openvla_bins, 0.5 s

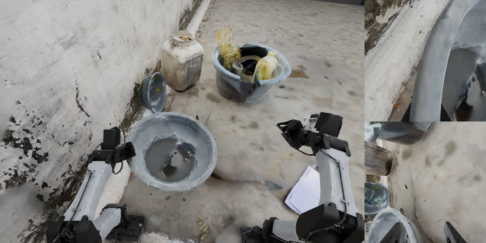R 435 36 774, -21 -20 96, 57 77 29, 51. L -246 137 836, 10 6 99, 93 -37 -7, 25. Camera 895, 3 -64 -77

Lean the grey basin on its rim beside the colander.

128 128 128 128 128 128 141 127 69 85 118 89 186 0
